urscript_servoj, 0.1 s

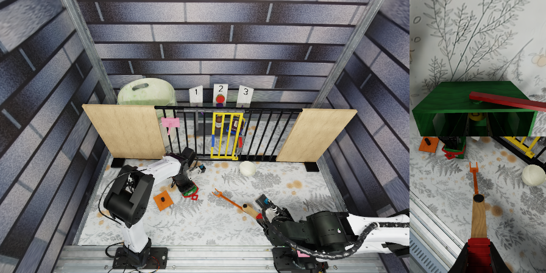R joints 91 45 51 -69 32 41, 87 -133 189, 50 39 -77, 66 -75 5, 23. L joints -27 101 61 -45 3 29, 280 151 17, 5 -9 -99, -83 -55 1, 20. Camera -128 70 886, 64 -1 -77, 0 -100 1
servoj([1.5965, 0.7865, 0.8866, -1.2023, 0.5522, 0.7106]) # right
rq_move(193) # right
servoj([-0.4720, 1.7616, 1.0722, -0.7899, 0.0595, 0.5090]) # left
rq_move(200) # left

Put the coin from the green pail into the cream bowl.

rq_move(255) # right
servoj([-0.4722, 1.7506, 1.0748, -0.7816, 0.0656, 0.5086]) # left
rq_move(255) # left
